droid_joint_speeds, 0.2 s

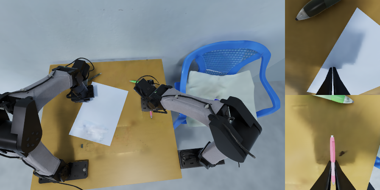R joints 41 104 62 -39 8 41, 268 -96 19, 19 1 -98, 0 -100 -1, 9. L joints -15 112 73 -53 2 -23, 327 223 12, -4 0 -100, 13 -99 0, 3. Camera 59 -4 729, 36 -8 -93, -9 -99 5

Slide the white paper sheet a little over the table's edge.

[-0.01, -0.02, -0.02, 0.03, -0.01, -0.01, 1.00, 0.00, 0.00, 0.00, 0.00, 0.00, 0.03, 0.97]
